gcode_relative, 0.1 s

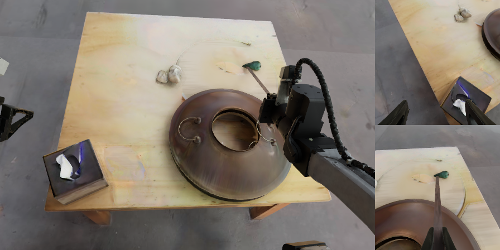R 405 -299 161, 88 -7 -46, -8 -100 0, 11. L 305 290 250, 62 -33 -71, -47 -88 0, 69. Camera 3 -1 704, 50 -10 -86, -5 -99 9

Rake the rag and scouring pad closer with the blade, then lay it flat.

T1 G91 G1 X-4.2 Y-0.1 Z0.1 A0.0 B0.0 C0.0 S0.0
T2 G91 G1 X0.0 Y0.0 Z0.0 A0.0 B0.0 C0.0 S70.2
